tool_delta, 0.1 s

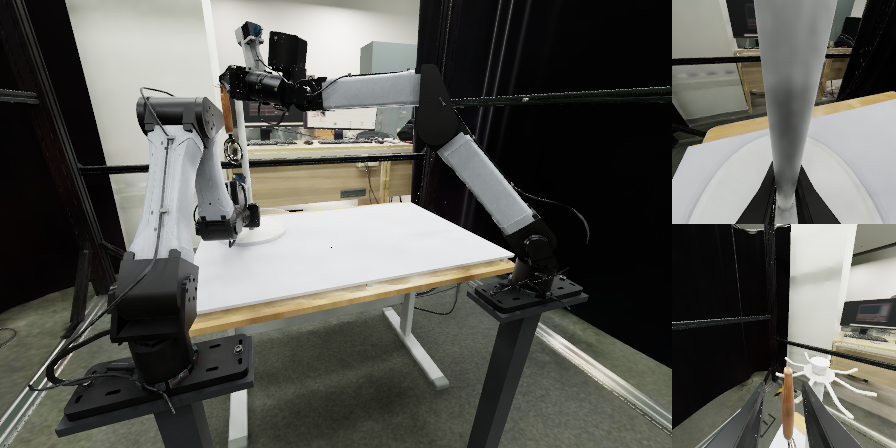R -250 -77 742, -79 -17 59, 59 1 80, 39. L -262 273 810, 1 17 98, 100 0 -2, 19. Camera 341, 0 36 93, 100 0 0

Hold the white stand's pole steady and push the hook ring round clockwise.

R491492502497500498501 L500500500500500500481
